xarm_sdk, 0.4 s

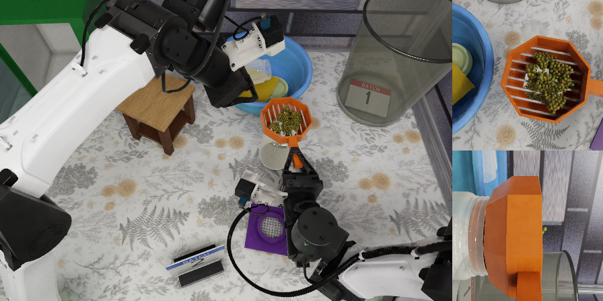R 294 -145 165, 100 -2 -1, 1 2 100, 15. L 370 -49 268, 22 -61 -76, -94 -33 -1, 35. Camera -3 -2 709, 49 -2 -87, 0 -100 2
right.set_servo_cartesian([293.5, -144.6, 165.4, 90.6, 1.2, 89.0])
right.set_gripper_position(134)
left.set_servo_cartesian([370.3, -48.6, 268.3, -179.0, -40.4, -71.4])
left.set_gripper_position(316)

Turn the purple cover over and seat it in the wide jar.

right.set_servo_cartesian([293.4, -144.8, 182.5, 90.2, 0.5, 89.0])
right.set_gripper_position(0)
left.set_gripper_position(319)
